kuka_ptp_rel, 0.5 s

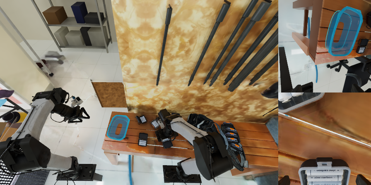R joints 21 84 44 -51 0 4, 203 -233 32, -1 0 -100, 28 -96 0, 88. L joints 11 86 79 -87 30 6, 249 274 199, 5 -50 -86, 10 -86 50, 62. Camera -77 -63 846, 64 1 -77, 1 -100 0

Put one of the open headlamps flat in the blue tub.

R: PTP_REL {A1 -0.04, A2 0.14, A3 -0.71, A4 0.57, A5 -0.04, A6 -0.03}
R: GRIP(87.5)
L: GRIP(61.6)
